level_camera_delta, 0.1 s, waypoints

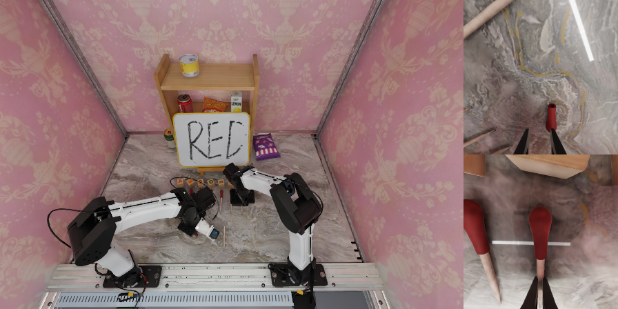R 41 859 402, 1 100 3, 100 -1 1, 5. L -151 830 285, 3 100 0, -48 1 -88, 22. Camera 874, 0 78 63, 100 1 0

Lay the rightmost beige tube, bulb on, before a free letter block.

R501500500500501499496 L487514491499499504501
